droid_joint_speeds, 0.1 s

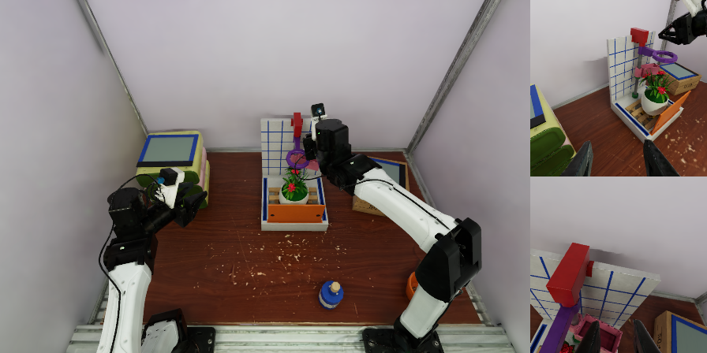R joints 33 102 95 -14 31 -3, 492 -90 333, 93 1 -36, 9 -98 20, 27. L joints 14 50 43 -9 48 12, 304 248 307, 79 -58 -21, -59 -81 0, 46. Camera -117 54 883, 63 2 -78, 1 -100 -1

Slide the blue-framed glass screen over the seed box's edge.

[-0.33, 0.08, 0.19, -0.35, -0.42, -0.44, 0.77, 0.00, 0.00, 0.00, 0.00, 0.00, 0.00, 0.48]
